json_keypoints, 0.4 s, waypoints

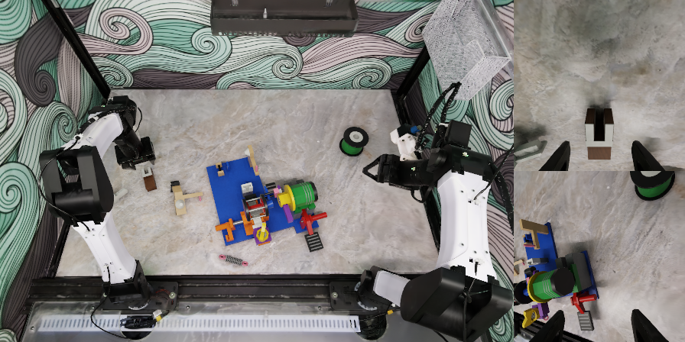R 269 -307 221, 42 41 -81, 0 -89 -45, 58. L 381 351 64, 2 1 -100, 34 -94 0, 55. Camera -90 0 890, 48 -1 -88, 0 -100 1
{"right": {"points": [218.4, -355.7, 318.0, 269.1, -271.6, 238.7, 269.4, -341.6, 203.4]}, "left": {"points": [378.6, 349.7, 183.8, 394.1, 315.7, 63.7, 368.2, 386.4, 63.9]}}

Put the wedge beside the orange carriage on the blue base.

{"right": {"points": [218.5, -355.7, 318.2, 269.1, -272.0, 238.6, 269.3, -341.5, 203.7]}, "left": {"points": [378.3, 349.8, 161.3, 393.7, 315.3, 41.1, 367.4, 386.9, 41.4]}}
